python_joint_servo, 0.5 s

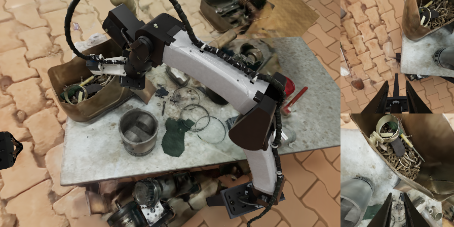R joints 40 130 132 -67 0 -40, 413 28 177, 33 27 -90, 94 -22 27, 24. L joints -4 63 67 -69 -1 -2, 244 299 215, 41 -2 -91, -4 -100 0, 35. Camera 53 46 623, 43 -24 -87, -27 -96 13
right.servo_j([0.691, 2.270, 2.305, -1.162, -0.003, -0.695])
right.gripper.move(0.024)
left.servo_j([-0.073, 1.107, 1.166, -1.201, -0.011, -0.035])
left.gripper.move(0.035)

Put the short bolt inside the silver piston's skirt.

right.servo_j([0.592, 2.082, 2.027, -1.120, -0.044, -0.681])
right.gripper.move(0.025)
left.gripper.move(0.037)
